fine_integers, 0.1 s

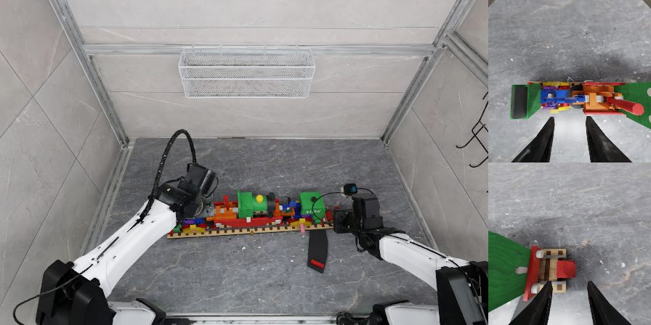R 330 -263 76, 70 4 -71, 6 -100 0, 46. L 305 191 174, 50 0 -86, 8 -100 5, 42. Camera -120 65 888, 64 -1 -77, 0 -100 1
33045,-26313,7623,-28865,-897,-11779,4574,30503,19106,17376,30069,1337,8127,4151

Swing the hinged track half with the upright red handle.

33836,-26295,7594,-28724,-889,-12080,3596,30501,19115,17381,30075,1333,8107,4212
